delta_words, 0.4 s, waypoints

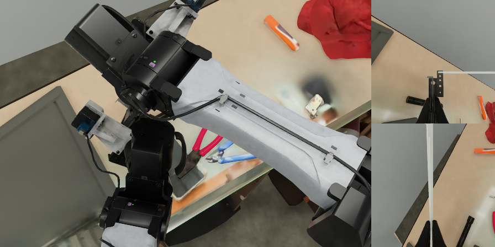R -40 530 352, 10 62 78, 80 42 -43, 5. L -97 628 256, -27 48 84, 61 -59 53, 7. Camera 775, 0 94 35, 100 0 0

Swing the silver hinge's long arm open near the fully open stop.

R right 1 near 2 tipaway 0 close 5 L up 1 near 2 tipaway 0 close 7
